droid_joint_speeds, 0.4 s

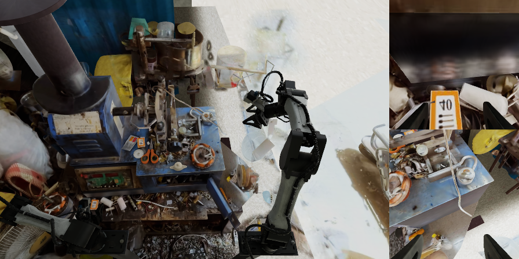R joints -10 124 111 -67 -49 -74, 470 -264 157, 25 71 -65, 94 -35 -2, 67. L joints 73 182 40 75 64 60, 200 445 -229, 91 -9 -40, -7 -100 7, 62. Camera -142 -29 933, 57 -1 -82, 0 -100 2

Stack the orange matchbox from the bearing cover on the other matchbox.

[0.00, 0.01, 0.00, -0.01, 0.00, 0.00, 0.28, 0.01, 0.01, 0.00, 0.00, 0.00, 0.00, 0.36]
